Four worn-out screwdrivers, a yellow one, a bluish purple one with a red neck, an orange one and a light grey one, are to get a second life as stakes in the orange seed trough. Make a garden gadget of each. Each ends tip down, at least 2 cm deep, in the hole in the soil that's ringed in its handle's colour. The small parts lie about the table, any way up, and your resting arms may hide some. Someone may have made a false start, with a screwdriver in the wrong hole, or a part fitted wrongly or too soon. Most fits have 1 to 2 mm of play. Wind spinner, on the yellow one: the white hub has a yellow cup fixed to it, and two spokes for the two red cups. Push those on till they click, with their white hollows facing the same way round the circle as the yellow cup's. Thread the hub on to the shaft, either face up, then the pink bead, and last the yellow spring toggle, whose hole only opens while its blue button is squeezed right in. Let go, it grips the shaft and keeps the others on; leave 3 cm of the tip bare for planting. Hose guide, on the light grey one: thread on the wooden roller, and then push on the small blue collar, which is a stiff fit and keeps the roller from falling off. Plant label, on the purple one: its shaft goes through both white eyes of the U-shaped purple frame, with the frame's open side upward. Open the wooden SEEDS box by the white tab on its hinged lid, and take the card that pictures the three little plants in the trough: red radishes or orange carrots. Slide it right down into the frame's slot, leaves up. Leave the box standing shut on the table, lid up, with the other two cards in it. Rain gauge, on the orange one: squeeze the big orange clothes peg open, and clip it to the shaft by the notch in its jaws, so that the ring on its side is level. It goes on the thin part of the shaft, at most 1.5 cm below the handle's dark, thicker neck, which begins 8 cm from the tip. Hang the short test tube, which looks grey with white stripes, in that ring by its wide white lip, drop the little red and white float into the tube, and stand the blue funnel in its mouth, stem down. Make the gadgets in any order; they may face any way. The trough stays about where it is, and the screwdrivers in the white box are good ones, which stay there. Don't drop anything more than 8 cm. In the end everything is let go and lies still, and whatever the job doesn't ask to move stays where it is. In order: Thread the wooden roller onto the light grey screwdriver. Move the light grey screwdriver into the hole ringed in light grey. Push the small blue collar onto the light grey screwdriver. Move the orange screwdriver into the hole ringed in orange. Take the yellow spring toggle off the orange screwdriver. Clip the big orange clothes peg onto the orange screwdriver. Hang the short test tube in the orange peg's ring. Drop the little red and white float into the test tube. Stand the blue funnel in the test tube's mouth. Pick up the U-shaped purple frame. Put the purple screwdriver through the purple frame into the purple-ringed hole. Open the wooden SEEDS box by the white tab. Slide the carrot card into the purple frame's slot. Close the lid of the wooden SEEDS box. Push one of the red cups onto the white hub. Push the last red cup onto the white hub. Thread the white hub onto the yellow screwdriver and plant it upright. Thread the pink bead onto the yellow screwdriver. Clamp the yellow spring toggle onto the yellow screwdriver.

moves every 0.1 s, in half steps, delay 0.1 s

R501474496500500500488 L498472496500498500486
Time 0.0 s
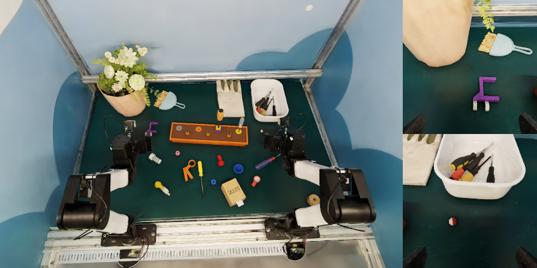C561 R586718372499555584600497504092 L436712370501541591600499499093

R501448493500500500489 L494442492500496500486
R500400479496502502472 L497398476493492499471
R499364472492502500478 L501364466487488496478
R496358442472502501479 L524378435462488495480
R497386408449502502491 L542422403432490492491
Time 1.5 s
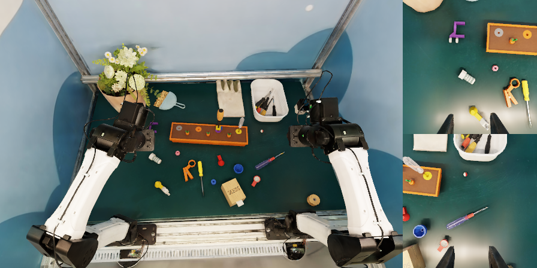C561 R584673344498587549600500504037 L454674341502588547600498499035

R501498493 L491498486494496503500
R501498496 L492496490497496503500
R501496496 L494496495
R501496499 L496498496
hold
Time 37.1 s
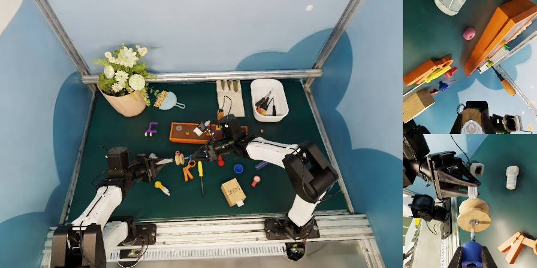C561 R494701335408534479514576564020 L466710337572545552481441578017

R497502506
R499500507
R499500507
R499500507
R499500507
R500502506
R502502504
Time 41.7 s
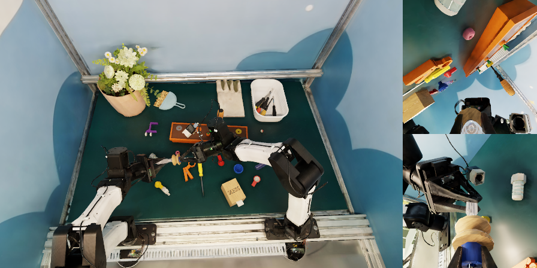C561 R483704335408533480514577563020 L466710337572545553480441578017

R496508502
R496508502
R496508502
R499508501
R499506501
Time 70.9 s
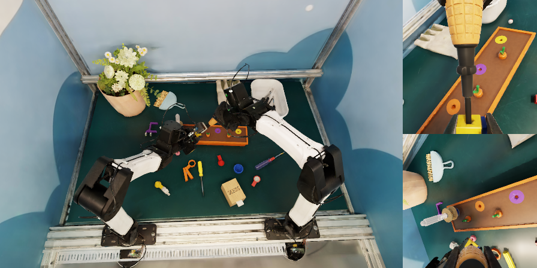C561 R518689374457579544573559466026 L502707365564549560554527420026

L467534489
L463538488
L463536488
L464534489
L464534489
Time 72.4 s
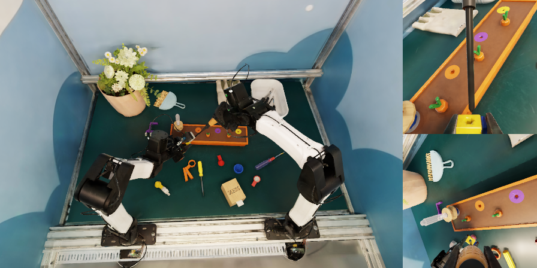C561 R518689373457579543573559466026 L491719362564549560554527420026

hold
hold
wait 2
L484492497494490500490
L470484494487482502490
L448472486480474504490
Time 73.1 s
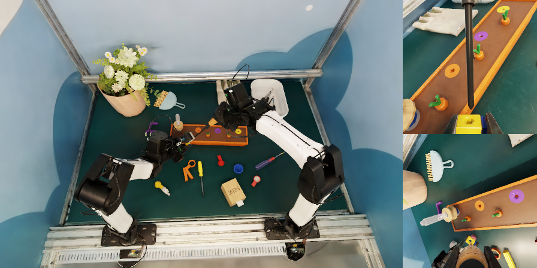C561 R518689373457579543573559466026 L490719361563549560555527421026

L435460482475466504490
L418464471468458506490
L406478463457452509490
L380492448443442513490
L359498435434434516490
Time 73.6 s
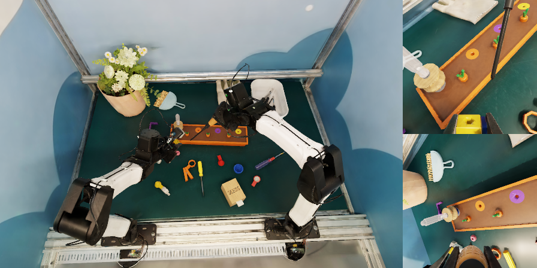C561 R518689374457579544573559466026 L478711358550558564569518430026

L346518422429430516490
L343542411424430518490
L351572405424434518490
L362582405429438516490
L390576419440450513490
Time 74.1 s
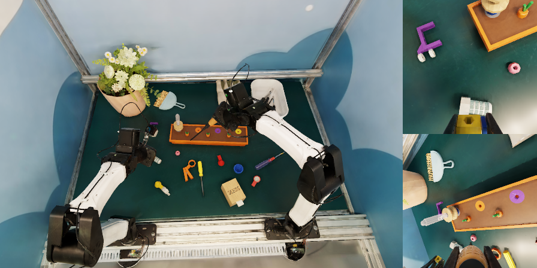C561 R518689374457579544573559466026 L447716347517585549593502464026

L409570434450458511490
L437552451462470509490
L456536463472478507490
L473518473483486506490
L485506478487492505490
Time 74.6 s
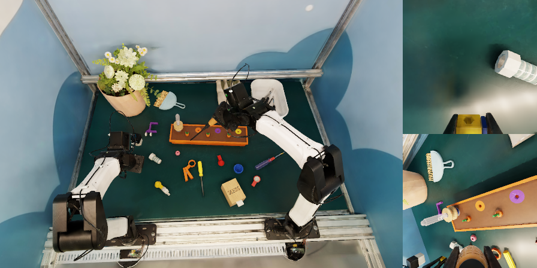C561 R518689374457579544573559466026 L435726340507595532598499481026

L489500482490494505490
L492500482492496503490
L492500485492496503490
L492500485493496505490
L495498487493496505490
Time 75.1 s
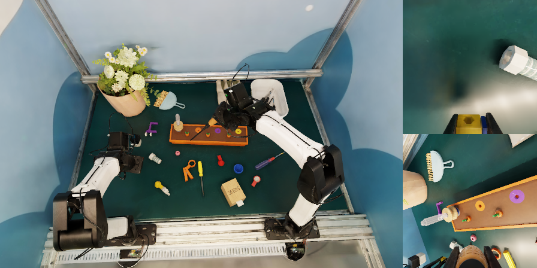C561 R518689374457579544573559466026 L435727339506595530598499482026

L495498493
L499496499
L500494503
L502492507
L502494507
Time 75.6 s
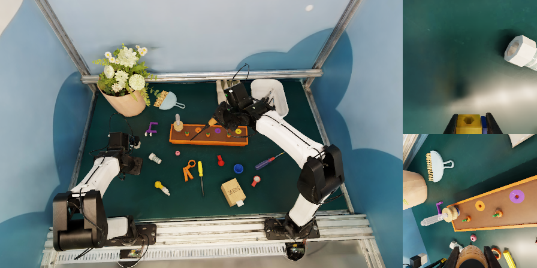C561 R518689374457579544573559466026 L434727337504596527599500484026

L502496504
hold
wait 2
L501518501
L501536501
L503546500
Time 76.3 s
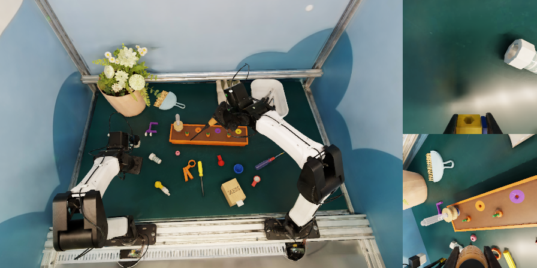C561 R518689374457579544573559466026 L434727338504596529599501484026

L503552494
L503544497
L503534500
L503526500
L503520497
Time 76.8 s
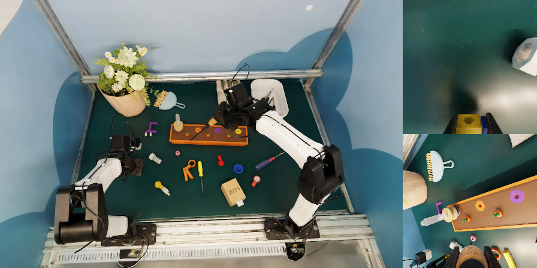C561 R518689374457579544573559466026 L434732338504596529599501484026

L503518494499500499517
L502518491496500499517
L502518489496500499516
L502518489
L502516489
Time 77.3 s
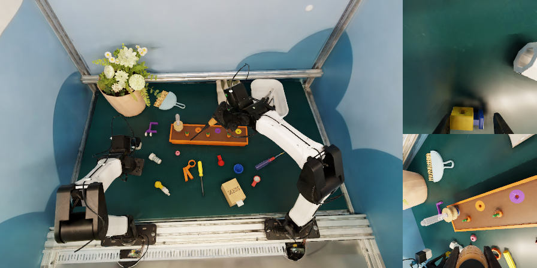C561 R518689374457579544573559466026 L434733339504595530599501484042

L501510493
L500492494
L500478494
L492450488500486500500
L485422484501470501500
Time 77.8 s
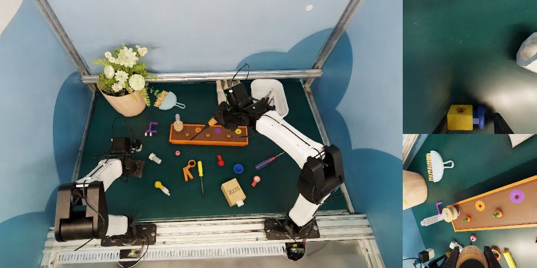C561 R518689374457579544573559466026 L434734337504596528599500485042

L512398484510458504500
L540392480519450506500
L579404469526450504500
L592416467530444503500
L598434470534440498500
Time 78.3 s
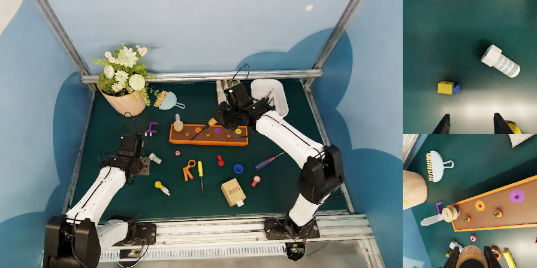C561 R518689374457579544573559466026 L445717334497592539600503501042

L597444477538436494500
L602466477539436492505
L612482478539440492505
L612508478537448498500
L609520481535454500500
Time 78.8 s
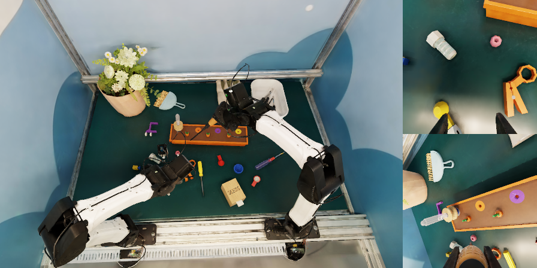C561 R518689374457579544573559466026 L474714326489584553598499520046

L584526487531460504500
L568526491529468504500
L538514497522476506500
L521506500517484508500
L502492504512488508500
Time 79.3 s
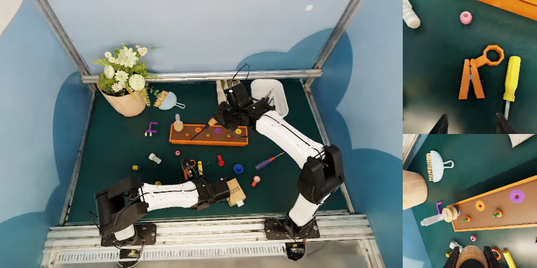C561 R518689374457579544573559466026 L493723321479577560594498535046

L492486506510494509500
L486482506508496510500
L483484506506498511500
L485484505506500511500
L485484505506500511500
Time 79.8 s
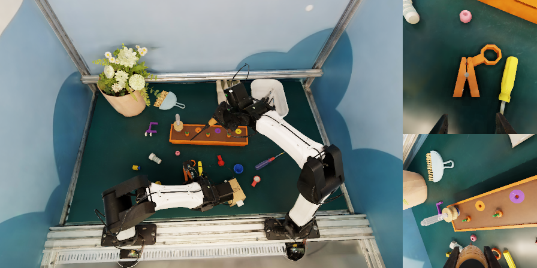C561 R518689374457579544573559466026 L494724321478576561592496539046

L487486505505500510500
L492490503502500507500
L496494502
hold
hold
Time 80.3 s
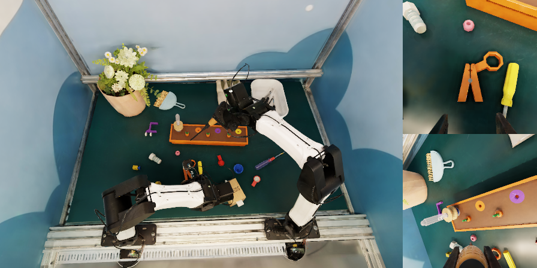C561 R518689374457579544573559466026 L493722322474573563592499539046

hold
hold
hold
L498518509499502501500
L492532517
L491548524
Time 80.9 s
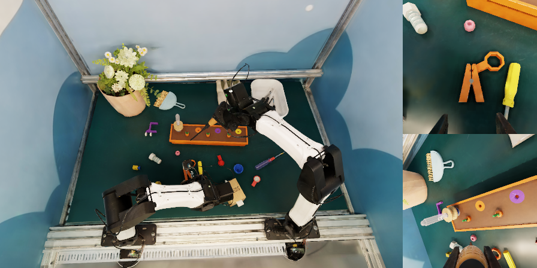C561 R518689374457579544573559466026 L493722322474573563592500538046

L486558530
L490554529
L497544527501500496500
L502532521503500494500
L501526517504500493500
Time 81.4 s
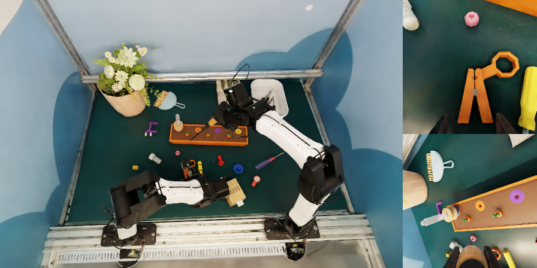C561 R518689374457579544573559466026 L490731326472573562592502539046

L498518511
L496512507
L496508507
L495506506
L493506505
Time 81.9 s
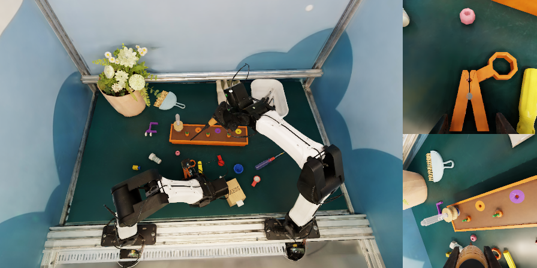C561 R518689374457579544573559466026 L491733327474573563592499539046

L493506505
L494506503
L497502503
hold
hold
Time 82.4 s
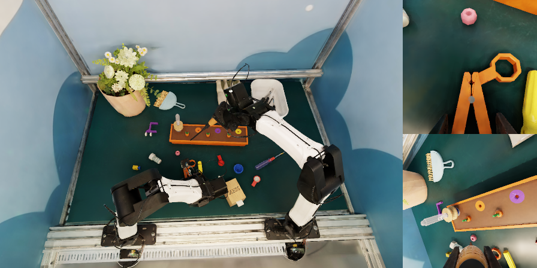C561 R518689374457579544573559466026 L490734328474573563592499539046

hold
hold
L499500499499500501460
L499500499499500501460
L500500500499500501472
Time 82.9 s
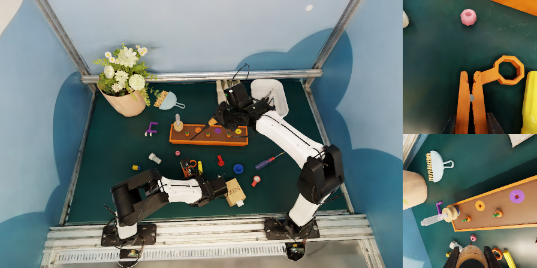C561 R518689374457579544573559466026 L490734328474573563592499539026

L501502499497500500478
L501502499497500500478
L501502499499500499478
L501490499
L501480499
L501460499
L504440498
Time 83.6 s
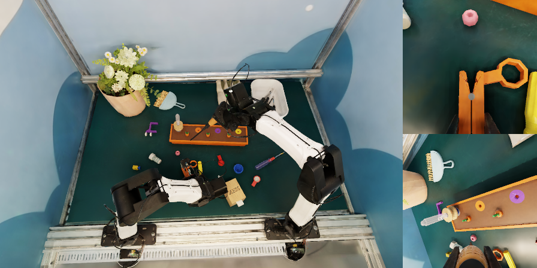C561 R518689374457579544573559466026 L489734328473573563592501539022

L507432501
L507438501
L501460499
L500476497
L501482499
